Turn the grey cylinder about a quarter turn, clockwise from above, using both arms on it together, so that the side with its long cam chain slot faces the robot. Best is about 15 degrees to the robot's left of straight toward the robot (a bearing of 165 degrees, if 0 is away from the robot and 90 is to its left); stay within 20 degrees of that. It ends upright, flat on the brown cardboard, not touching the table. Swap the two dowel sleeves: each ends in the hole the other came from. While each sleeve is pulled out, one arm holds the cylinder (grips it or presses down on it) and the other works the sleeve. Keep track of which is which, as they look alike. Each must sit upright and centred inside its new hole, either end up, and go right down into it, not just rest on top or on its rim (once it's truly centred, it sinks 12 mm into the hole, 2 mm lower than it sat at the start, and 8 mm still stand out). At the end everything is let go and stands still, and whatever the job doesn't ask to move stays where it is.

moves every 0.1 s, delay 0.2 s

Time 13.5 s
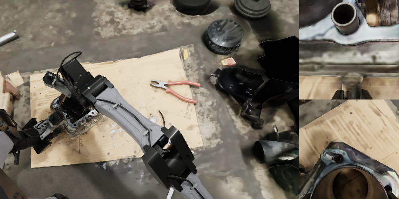C567 R431682329443579522537501593082 L418701308537582544558516420023

R500447503504502505490 L500454505502501501490
R500442507507504507490 L499451513505503501490
R504442513509507509490 L501453522507506502490
R507444518512510509490 L503456529509509502490
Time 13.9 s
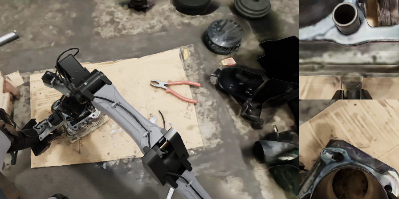C567 R434679326448584516539507592081 L420697304540584536556508418023

R514448520513514509490 L508461536511513500490
R521448523515517508490 L514463541513516497490
R524449525517518507490 L518465545514518496490
R523448527518518507490 L518464547515517495490
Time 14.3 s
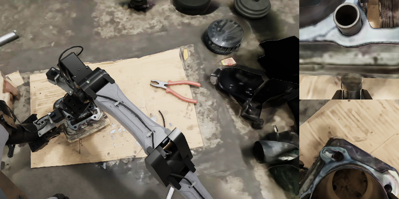C567 R439678327451585519550510586081 L421695306540588527546506411023

R523447528519518507490 L518464549515517495490
R524447527519518507490 L520464548514517494490
R526448526519518506490 L522465547513516493490
R527449525519517505490 L525466545512516492490
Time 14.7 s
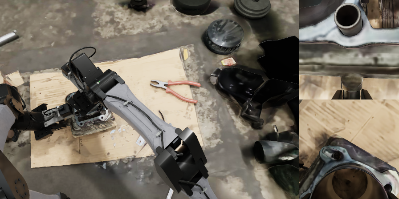C567 R447678330456585528566509574081 L426695314544588519527508404023

R528450524519517504490 L526466543511516491490
R529450523518517504490 L528466542511516491490
R529451522518517503490 L529466542510516491490
R530451521517517503490 L531466540509515490490
